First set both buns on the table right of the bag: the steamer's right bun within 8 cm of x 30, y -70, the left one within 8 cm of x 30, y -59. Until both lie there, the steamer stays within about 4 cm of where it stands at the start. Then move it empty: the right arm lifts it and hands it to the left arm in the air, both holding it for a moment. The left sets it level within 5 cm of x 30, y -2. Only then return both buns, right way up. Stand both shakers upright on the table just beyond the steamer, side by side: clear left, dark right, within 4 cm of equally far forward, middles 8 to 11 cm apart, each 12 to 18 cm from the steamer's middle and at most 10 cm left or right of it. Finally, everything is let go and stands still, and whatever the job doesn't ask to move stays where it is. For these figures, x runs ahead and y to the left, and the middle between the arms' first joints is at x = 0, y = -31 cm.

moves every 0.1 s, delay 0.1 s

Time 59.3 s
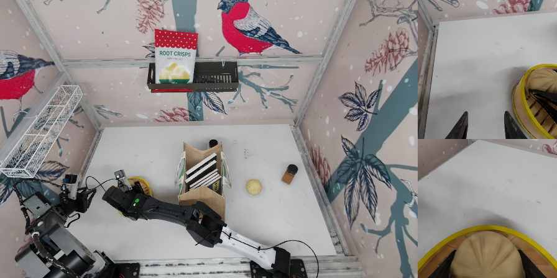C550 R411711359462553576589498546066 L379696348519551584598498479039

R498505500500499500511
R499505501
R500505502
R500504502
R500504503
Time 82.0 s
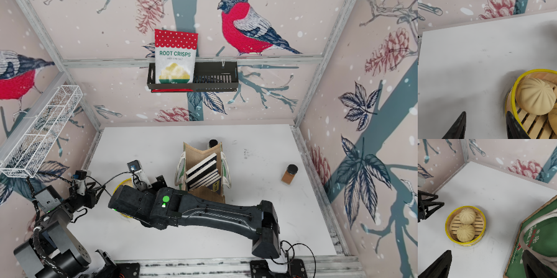C550 R449654331463556574589497546079 L387697353528547583595499469044

R593486521502509502500 L570487546509532493507
R592493525501510502500 L569485547506533494500
R589496523502509501500 L567481549505532495505
R585497520503508502500 L566482549504531495500
R584499518505508502500 L566485548503529493505
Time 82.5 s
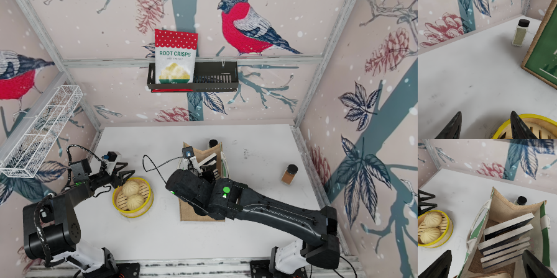C550 R486647339473553580594499533079 L415694373565538566572496431054

R584499518507508502500 L565487547501527490500
R582498517510508502500 L564489547501526488500
R581497517512509502500 L563489549501525487500
R579503517513511502500 L564490547501523486505
R577508518514513501500 L566491544500522486505
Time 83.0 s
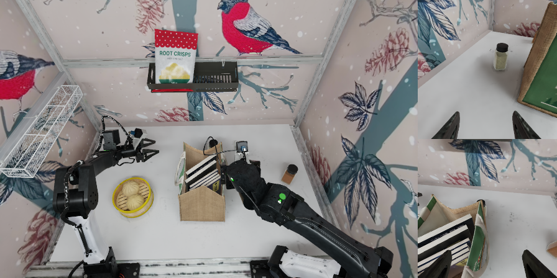C550 R528647349489544589599501512079 L444688400589526538539498408060

R572522518513516500500 L571497535497521488500
R568532518513518500500 L575501528495520491500
R563543517512521499500 L579508516495517495500
R561549517512524499500 L581514508494513499500
R555552515512526501500 L575521497494510502500
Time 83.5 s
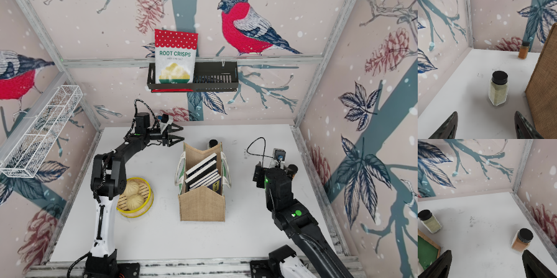C550 R561664356520535592598499479079 L474685415598515513514499401063

R553552514514528502500 L568526492495507503500
R547554512514527503500 L546528494496502503500
R544554510515527503500 L528528500498499502500
R538546509514523503500 L510522506498497501500
R533539510513519502500 L499516511499496501500
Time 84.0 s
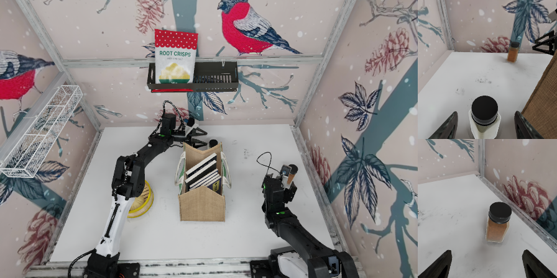C550 R580699360550537579586493449079 L499690411599516501501497400063

R523519516513511502500 L497508507500498500500
R515507519510505501500 L497502503501500500500
R508492515511501501500 L497502503
R503486512510500501500 L496502503
R500490504507499501500 L497503503
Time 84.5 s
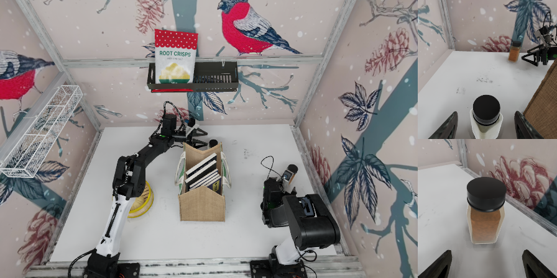C550 R588711364559535573578495438079 L499691411599517502502497400063

R499496499503499501500 L496504503
R499498497 L496504503
R499499497 L497504503
R500500497 L497504503
R500499497 L497503503
R500499497 L497503503
R499499497 L496503503
R500499497 L496503503
R500499497 L497504503
R500500497 L497504503
R500499497 L496503503
R500500497 L497504503
R500500497 L496504504
R500499497 L497503503
R500499497 L504508503500501499500
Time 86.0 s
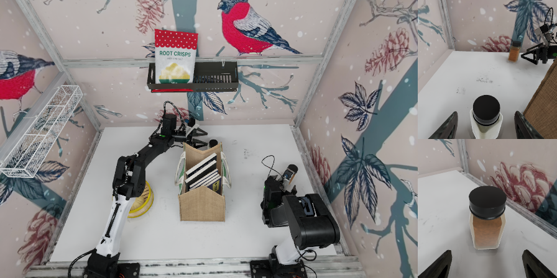C550 R588710365559533574578498438079 L499691411599517501502497400063

R500500497 L511513503500501498500
R499500497 L519520503500503497500
R499499497 L525528501499503497500
R500499497 L525531499498504498500
R501499497 L521530497498503498500
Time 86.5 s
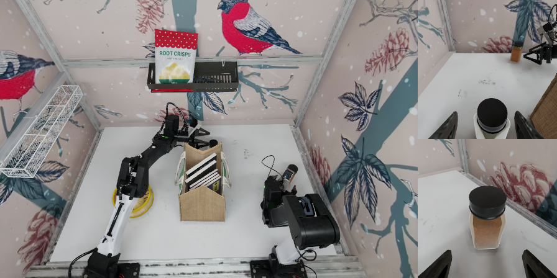C550 R588710365559533574578498438079 L504694413599515500501499400063

R500500497 L514525498
R500500497 L508522500500501498500
R500499497 L505516501
R500500497 L502514502
R500499497 L501511502500500500470
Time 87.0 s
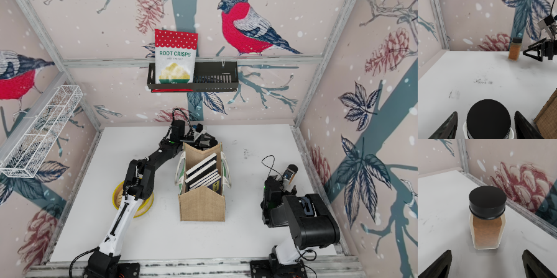C550 R588710365559533574578498438079 L509701412599513498498498400063

R500499497 L501508502500500500471
R500500497 L501508502500500500485
R500499497 L500513501498500500489
R500499497 L500511502499500500489
R500499497 L500510502499500500489
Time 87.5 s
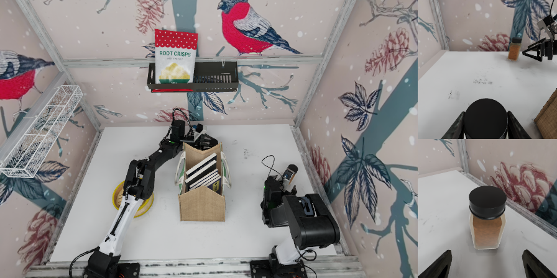C550 R588710365559533574578498438079 L509700412599513497497498400045

R499500497 L500510501
R500500497 L500511501
R500500497 L500510501
R500500497 L501510501
R499499497 L500497500500500500490
R500499497 L500484500
R500499497 L491474501501499500490
R500500498 L483464502501498501490
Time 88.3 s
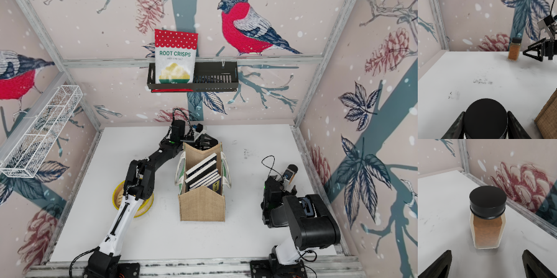C550 R587710365559533574579498438079 L509700412599513497497498400045

R500500497 L475456501502497501490
R500500498 L466448503503496501490
R500500498 L467446505506496500490
R500500498 L473450505508497499490
R500500498 L485462501507499498490
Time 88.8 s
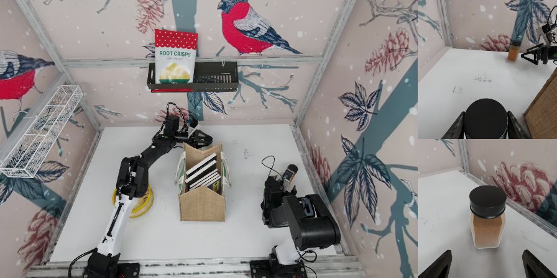C550 R587710364559533574579498438079 L501692412599517500501493400045

R500500498 L494475497505500498490
L500485497504500499490
R500498500 L504487498504500499490
R500498500 L504482499506500499490
R500497500 L502481500506500498490
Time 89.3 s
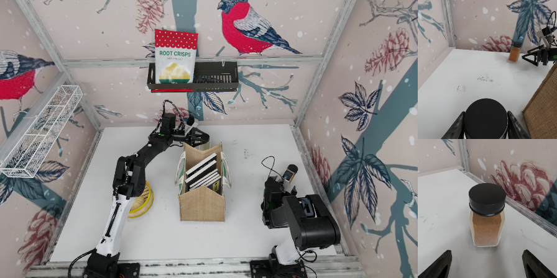C550 R587710364558533574579498439079 L498691412598517502503493400045

R500498500 L502480500506500498490
L502480500506500498490
L502480500506500498490
L502480500506500498490
L502480500506500498490
L502480500506500498490
L502481500506500498490
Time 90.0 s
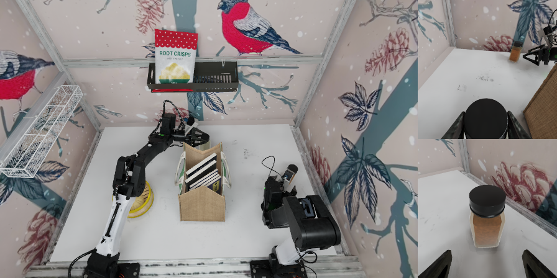C550 R587710364558533574579498439079 L498691413598518502503493400045

L501481500506501498490
L501483499505501498490
L500486499504500499490
L500486500503500499490
L500487499503501499490
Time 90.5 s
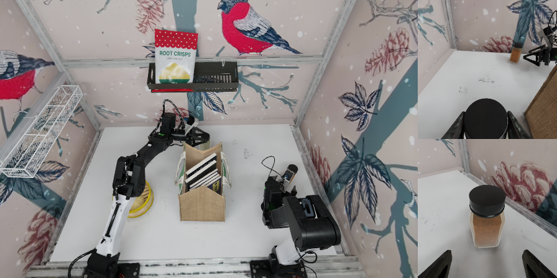C550 R587710364558533574579498439079 L499690413599517503503495400045

L500488499503501499490
L500488499503501499490
L500488500503501499490
L500488499503501499490
L500488499503501499490
L500489499503501499490
L500489499503501499490
L500489499503500499490
L500489499503501499490
L500489499503501499490
L500489499503501499490
L491490498503501499490
L482492496504501499490
L461494491503500499490
L441497487502498499490
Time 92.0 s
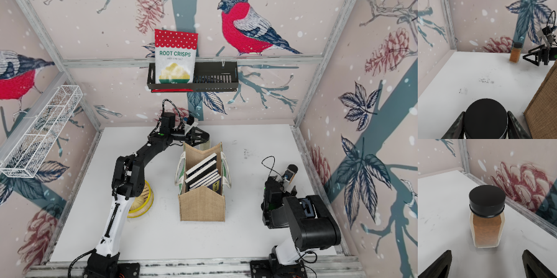C550 R587710364558533574579498439079 L498689412599517503503497400045

L420497487502495499490
L410496489503492499490
L409495488505489499490
L413496485506487499490
L417499482504484500490
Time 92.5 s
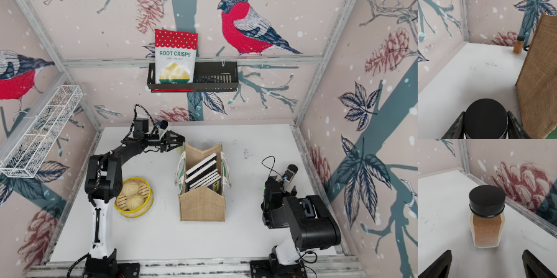C550 R587710364558533574579498439079 L469689407597519514516496401045

L419501482503481500490
L419501479503479499490
L418501478503478499490
L418501475503477499490
L419501473503476499490
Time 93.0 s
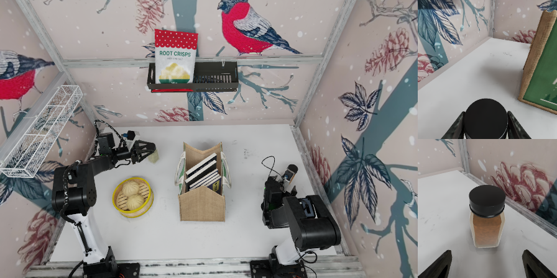C550 R587710364558533574579498439079 L436689397589519540542497409045

L427507473502477500490
L434512474502479500490
L459528484500486500490
L481543491497493499490
L496544497496498498490
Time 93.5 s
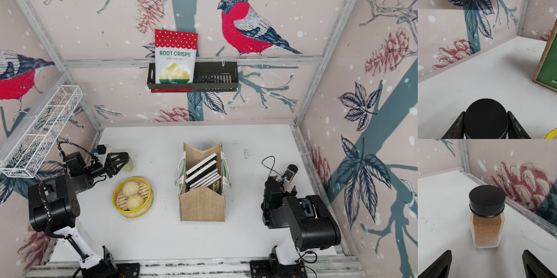C550 R587710364558533574579498439079 L407691386573518566567500426045

L500545498494500497490
L501535497494500497490
L501523497496500498490
L503513498497501498526
L505510498498502498526
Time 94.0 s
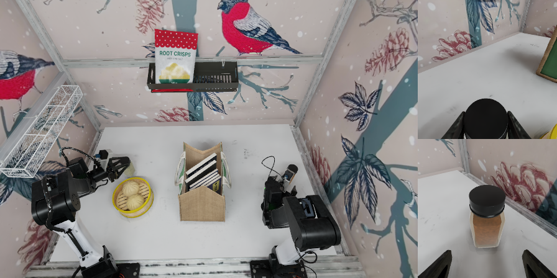C550 R587710364558533574579498439079 L405699385572519567568499427049

L505511497497502498517
L504512497496501498500
L503513496495501497500
L502513496495501497500
L502513496495501497500
L502513496495501497500
L502512496495501497500
L502513496495501497500
L502513497495501497500
L502513497495501497500
L502513497495501497500
L502513497495500497500
L502513497495500498500
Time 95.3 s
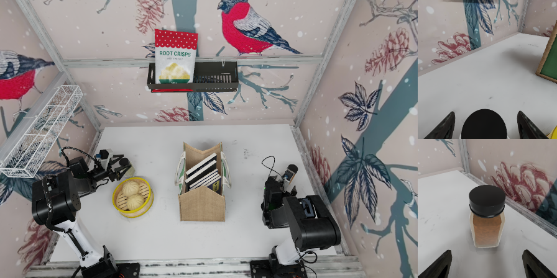C550 R587710364558533574579498439079 L406699386572518567568501426069

L502513497496500498500
L502513497496500498500
R503499508502499500500 L499507494495501497500
R505499517503498500500 L496502490494501497500
R510503525502498499500 L489489484494501496500
R513507531501497498500 L483474481496500497500
R515507531501497498500 L479461482
R515506528500498498500 L481458483499500498500
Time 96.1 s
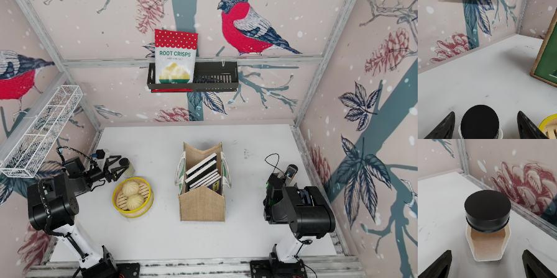C550 R591712370558532575579500438079 L404694382573518566567498426069

R512503523 L488471487499501498500
R511503520 L492483490498500498500
R507504513 L496497492496500498500
R503505508 L497502494496500498500
R500503506498499498460 L498502497497500498500
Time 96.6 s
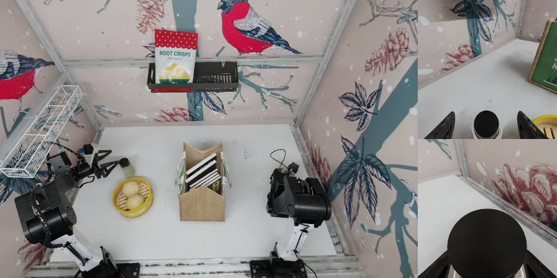C550 R596713376558531575579501439079 L400682380573517566567502426069

R500503505499499498460 L498502498498500499500
R500503505499499498479 L498502499
R500503505499499498491 L498502499
R500503505498500499491 L498502499
R500503504498500499491 L498502499
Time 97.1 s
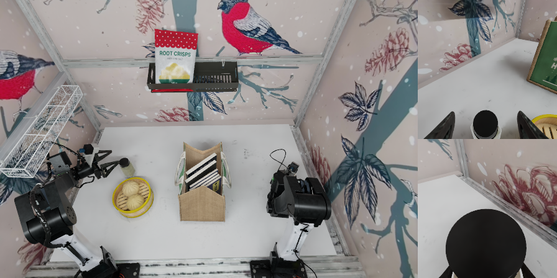C550 R596713376558531576579501439048 L400682380573518566567502425069

R500495504 L498502499
R501487503497500499490 L498502499
R501468502498500498490 L498502499
R501450504501500498490 L498502499
R501443508505500498490 L498502499
R502447510507500498490 L498503499
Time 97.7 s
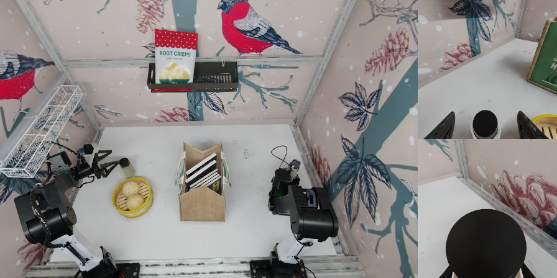C550 R596705376558532575579500439048 L400682380573518566567501425069

R502470508503500498490 L498502499
R501487505 L498502499
R500500503498500499490 L498502499
R499505501498501500490 L498501500
R499501502 L498501500
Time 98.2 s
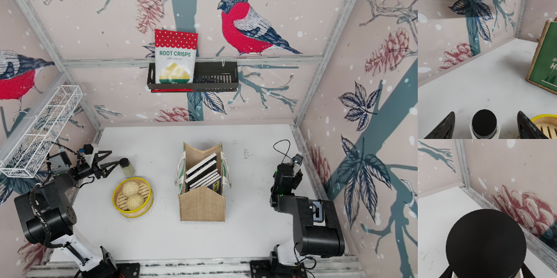C550 R596698376558531575579500439048 L400682379573518566567500425069

R500499503 L498501500
R502498503 L498502500
R502497503 L498502500
R502497503 L498502500
R502496503 L498501500
R502496503 L498502500
R502496503 L498502500
R502496503
R502496504
R502496503
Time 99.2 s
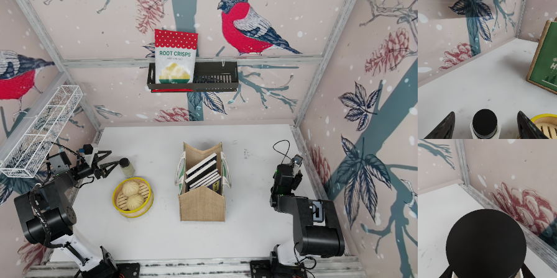C550 R596699376558533575579499439047 L400682379573518566567500426069

R502495503503501499490
R501493504504501499490
R501493504504501499490
R501493503504501499490
R501492503503501499490
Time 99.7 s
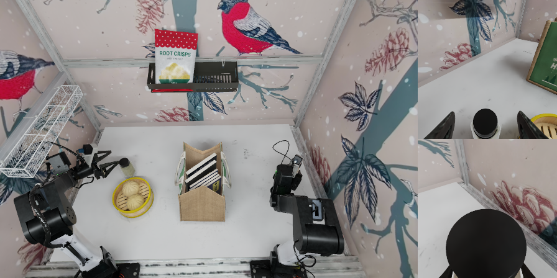C550 R596700376558533574579499439047 L399682379573518566567500426069

R501492503503501499490
R501492503503501499490
R501492503503501499490
R501492503503501499490
R501492503503501499490
R501492503503501499490
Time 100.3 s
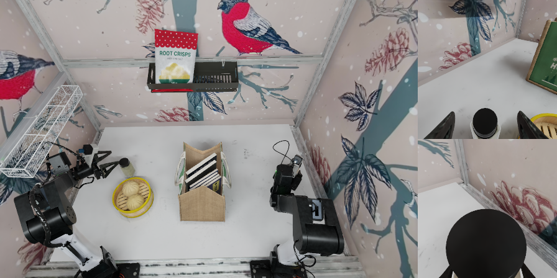C550 R596700376558533574579499439047 L399683379573518566567500426069

R501493504503500499490
R500493504503500499490
R500494504
R500495503
R499496503
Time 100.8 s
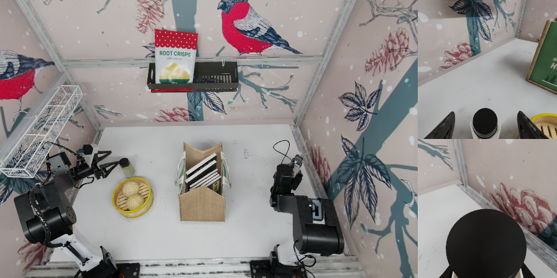C550 R597699376559532574578499438047 L399683379573518566567500426069

R499496503
R499496503
R489494502499493500490 L510502494500503498500
R479492502497486500490 L520505488499507497500
R460474500496473500490 L541503477497513495500
R444459498496463500490 L559501467496519493500
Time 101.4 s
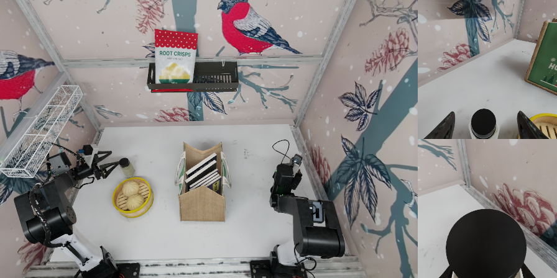C550 R594697376555532577581500442047 L401683378575517564565499424069

R431446493496455500490 L572484461495522495500
R423445490495451499490 L573463459497522497500
R420447487493448498490 L564446460497518502500
R418448483493447497490 L555437463497514505500
R418451477492447497490 L547433464493510506500
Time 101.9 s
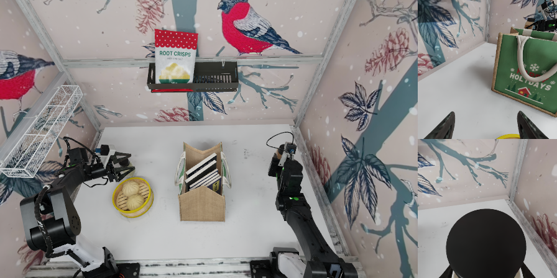C550 R575673374517527595598502481047 L423676369588517544545495411069

R417452472492447497490 L542435465489506507500
R418456469491447498490 L541437465488505509500
R419460466491447498490 L541439465487505509500
R418466463491447497490 L546447466486507510500
R416472459491446497490 L548455468484509510500
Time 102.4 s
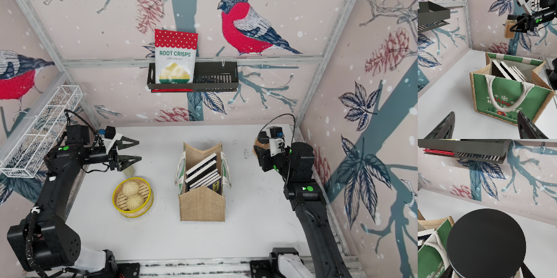C550 R549648368464530588592499539047 L441645360592524532533500405069

R414480454492446496490 L555463467486511511500
R414485451494446496490 L559469469487512512500
R414494450495446496490 L561482472489512511500
R417500450495447496490 L560489476492511510500
R423505453495450497490 L543501482494505507500
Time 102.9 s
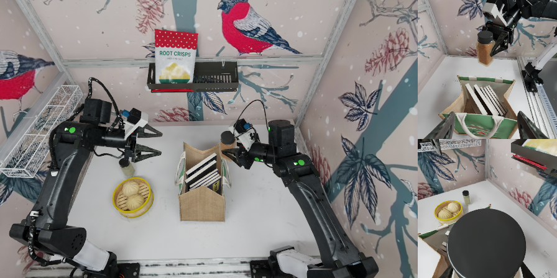C550 R516636357421538549552497586047 L465623349594534510511500401069

R429507455496454497490 L529507488497501505500
R447505462497464499490 L513508495498497504500
R464502469497473500490 L504503499501496503500
R484498477497483502490 L500495496503498501500
R494495481497489503490 L499493493503499500500
